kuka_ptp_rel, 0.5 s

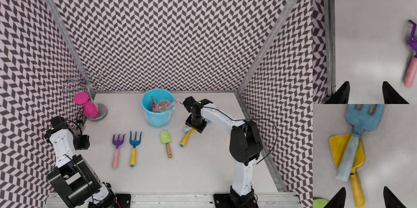R joints 26 115 94 -65 10 64, 370 -156 82, 13 -13 -98, -62 -78 2, 58. L joints 39 81 65 -60 8 33, 239 464 129, 25 2 -97, 9 -100 0, 51. Camera -106 69 884, 64 1 -77, 0 -100 -1

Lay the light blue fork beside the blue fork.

R: PTP_REL {A1 -1.55, A2 6.64, A3 9.33, A4 -3.61, A5 -0.24, A6 6.57}
R: GRIP(57.8)
L: GRIP(50.8)
